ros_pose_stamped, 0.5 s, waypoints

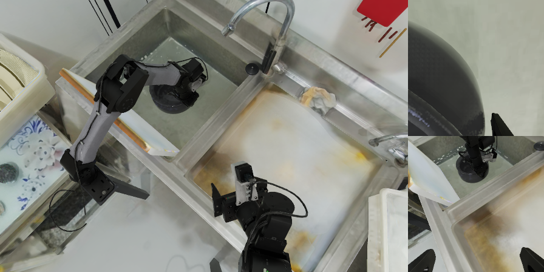R 272 -74 277, 35 71 -61, 84 -52 -13, 91. L 481 290 -54, 12 -6 -99, -2 -100 6, 33. Camera 165 -77 901, 24 21 -95, 66 -75 0
right_pose: {position: {x: 0.2719, y: -0.0743, z: 0.2770}, orientation: {x: -0.797, y: -0.410, z: -0.357, w: 0.264}}
right_gripper: {position: 0.0913}
left_pose: {position: {x: 0.4808, y: 0.2899, z: -0.0537}, orientation: {x: 0.998, y: -0.008, z: 0.059, w: 0.030}}
left_gripper: {position: 0.0331}

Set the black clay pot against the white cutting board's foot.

right_pose: {position: {x: 0.2720, y: -0.0743, z: 0.2772}, orientation: {x: -0.797, y: -0.410, z: -0.357, w: 0.264}}
right_gripper: {position: 0.0920}
left_pose: {position: {x: 0.4724, y: 0.2941, z: -0.0607}, orientation: {x: 0.999, y: 0.006, z: 0.041, w: 0.021}}
left_gripper: {position: 0.0000}
